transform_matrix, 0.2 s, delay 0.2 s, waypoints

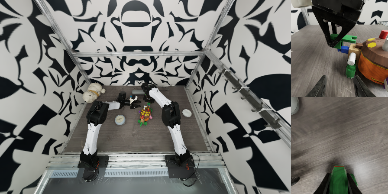R 467 -107 84, 25 -8 -96, -34 -94 -1, 26. L 455 -11 59, -1 -98 -21, -100 1 0, 44. Camera -54 -57 801, 63 -1 -78, -1 -100 1
right matrix: 0.904 -0.344 0.255 0.467 -0.334 -0.939 -0.084 -0.107 0.268 -0.009 -0.963 0.084; gripper: 0.026
left matrix: -0.003 -1.000 -0.007 0.455 -0.210 0.007 -0.978 -0.011 0.978 -0.002 -0.210 0.059; gripper: 0.044

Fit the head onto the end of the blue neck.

right matrix: 0.901 -0.360 0.241 0.466 -0.350 -0.933 -0.082 -0.111 0.254 -0.010 -0.967 0.090; gripper: 0.000
left matrix: -0.001 -1.000 -0.009 0.455 -0.209 0.009 -0.978 -0.011 0.978 0.001 -0.209 0.059
